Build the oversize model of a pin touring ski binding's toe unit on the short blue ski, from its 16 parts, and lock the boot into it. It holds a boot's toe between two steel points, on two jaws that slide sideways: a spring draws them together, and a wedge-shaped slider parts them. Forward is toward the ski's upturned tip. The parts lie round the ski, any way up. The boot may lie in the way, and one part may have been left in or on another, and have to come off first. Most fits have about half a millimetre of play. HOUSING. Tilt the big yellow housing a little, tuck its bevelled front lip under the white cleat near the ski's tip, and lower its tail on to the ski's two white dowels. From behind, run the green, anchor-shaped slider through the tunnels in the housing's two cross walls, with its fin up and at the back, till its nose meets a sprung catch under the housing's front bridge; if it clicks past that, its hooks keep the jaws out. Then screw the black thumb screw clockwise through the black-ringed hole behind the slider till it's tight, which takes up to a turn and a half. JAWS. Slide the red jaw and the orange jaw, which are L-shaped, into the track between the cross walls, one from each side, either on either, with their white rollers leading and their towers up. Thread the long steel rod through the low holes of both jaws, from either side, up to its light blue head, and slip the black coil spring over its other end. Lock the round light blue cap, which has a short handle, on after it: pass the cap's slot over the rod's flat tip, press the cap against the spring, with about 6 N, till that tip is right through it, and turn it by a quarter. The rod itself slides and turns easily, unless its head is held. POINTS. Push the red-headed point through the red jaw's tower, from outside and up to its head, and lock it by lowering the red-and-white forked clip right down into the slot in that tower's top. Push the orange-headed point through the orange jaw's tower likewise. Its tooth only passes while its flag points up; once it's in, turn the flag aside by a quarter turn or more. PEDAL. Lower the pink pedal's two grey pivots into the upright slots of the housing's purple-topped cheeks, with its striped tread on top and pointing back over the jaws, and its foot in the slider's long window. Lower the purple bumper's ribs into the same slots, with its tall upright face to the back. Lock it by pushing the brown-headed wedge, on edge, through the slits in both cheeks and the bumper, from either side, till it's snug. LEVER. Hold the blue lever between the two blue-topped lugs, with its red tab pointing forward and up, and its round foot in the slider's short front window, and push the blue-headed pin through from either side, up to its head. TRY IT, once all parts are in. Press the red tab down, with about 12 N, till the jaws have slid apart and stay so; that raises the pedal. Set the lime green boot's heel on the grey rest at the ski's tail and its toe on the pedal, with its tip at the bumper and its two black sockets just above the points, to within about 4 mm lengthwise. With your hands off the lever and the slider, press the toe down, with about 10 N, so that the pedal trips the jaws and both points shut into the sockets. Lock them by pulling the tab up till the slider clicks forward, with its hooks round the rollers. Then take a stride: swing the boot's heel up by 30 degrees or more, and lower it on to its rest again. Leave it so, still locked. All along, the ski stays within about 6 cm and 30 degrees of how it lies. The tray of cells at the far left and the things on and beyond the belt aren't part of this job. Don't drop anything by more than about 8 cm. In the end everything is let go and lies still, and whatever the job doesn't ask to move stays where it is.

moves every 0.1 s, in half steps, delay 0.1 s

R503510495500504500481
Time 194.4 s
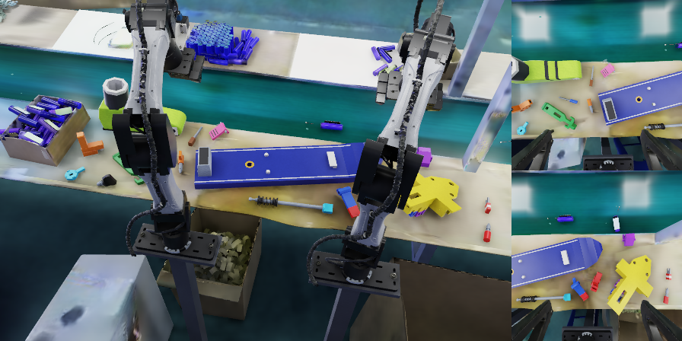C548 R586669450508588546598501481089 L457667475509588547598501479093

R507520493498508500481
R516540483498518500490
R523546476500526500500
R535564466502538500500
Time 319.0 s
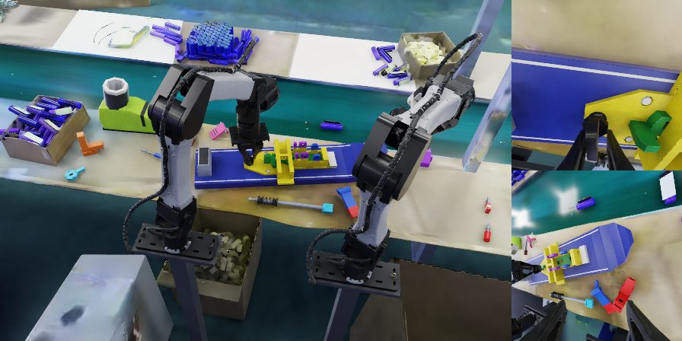C548 R585697452465581547586548482064 L498730467500600501598500519023

hold
hold
L500500500500502500486
L500500500500500500486
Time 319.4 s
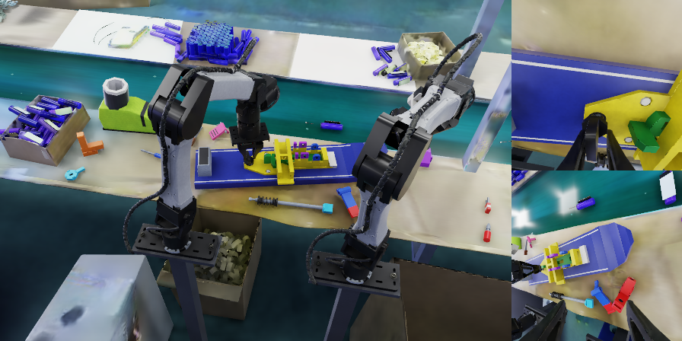C548 R585697452465581547586548482064 L498730467500600501598500519013

L500500500500500498493
hold
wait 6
L502500498500546500500
L502500498500592502500
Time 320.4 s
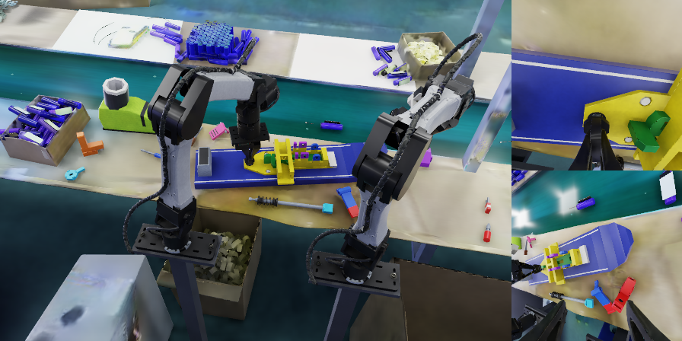C548 R585697452465581547586548482064 L498730467500600501600500510009

L502500498500628502500
L500502500500646502500
L500502500500656502500
L500502500501660504500
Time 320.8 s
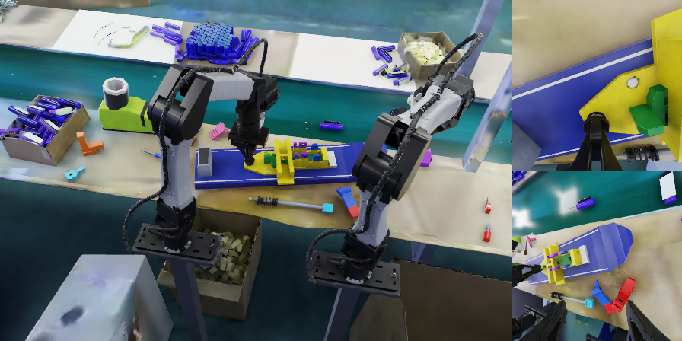C548 R585697452465581547586548482064 L499730467500600501589500454009

L500502500503664504500
L500502500503664504500
L500504500503666504500
L500502502503666504500
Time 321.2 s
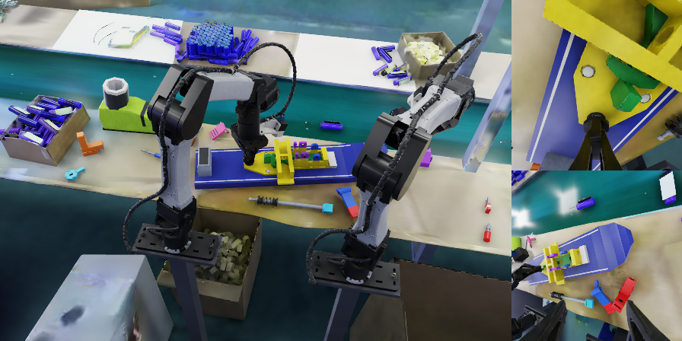C548 R585697452465581547586548482064 L499730467500600501522501403009

L500502502503666504500
L500502502503666504500
L500502500501666504500
L500502500501666504500
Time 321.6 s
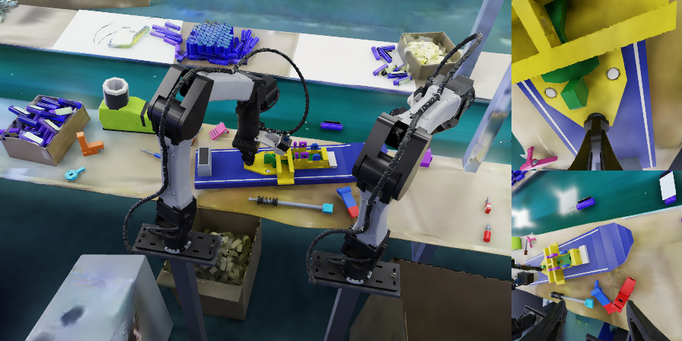C548 R585697452465581547586548482064 L499730467500600502455502411010

L500502500500620502500
L498502500500578502500
L498502500500544502500
L498502498498524502500
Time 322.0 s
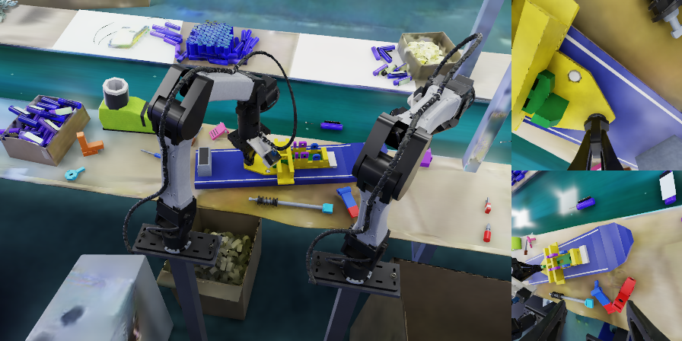C548 R585697452465581547586548482064 L499730467501600502419502442010

L500502498498512502500
L500502498498502502536
L500500498498492500536
L498500498498490500519
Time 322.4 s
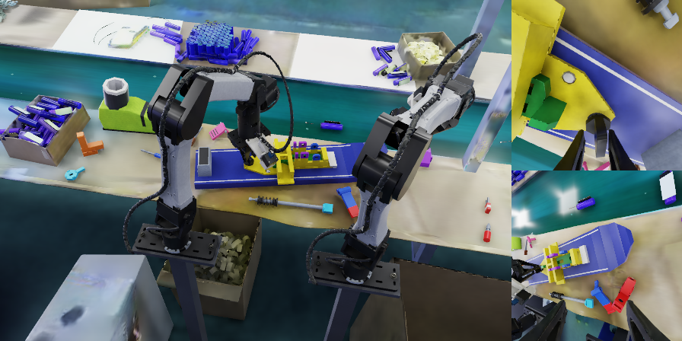C548 R585697452465581547586548482064 L499730467500600502417501444045

L500500498498490500500
L500500498498446500500
L500500498498402498500
L500500498498366498500
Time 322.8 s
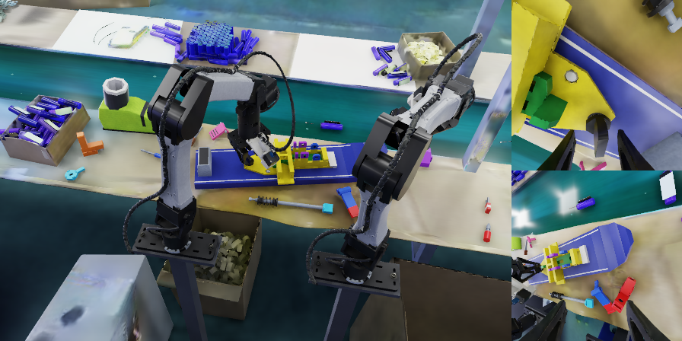C548 R585697452465581547586548482064 L499730467500600502427502432046

L500500498496348499500
L500500498495338497500
L500500498495334497500
L500500498495330497500
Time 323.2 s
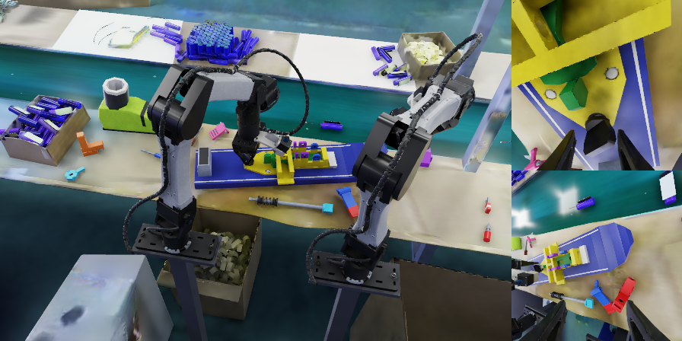C548 R585697452465581547586548482064 L499730467500600502489502401046

L500500498495330497500
L500500498495330497500
L502500498495330497500
L501500496495330497500
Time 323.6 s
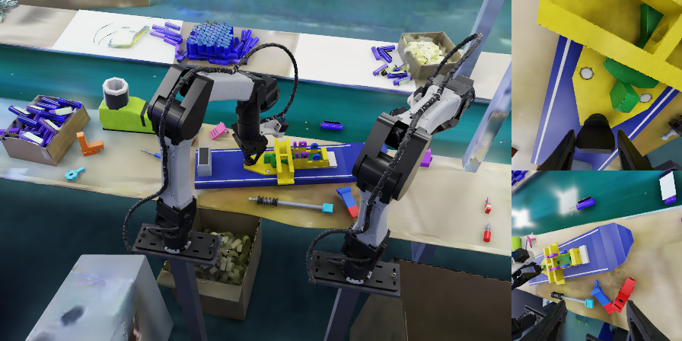C548 R585697452465581547586548482064 L499730468500600502562501421046

L501500496495328497500
L502500498495328497500
L500500498495328497500
L500500498495328497500
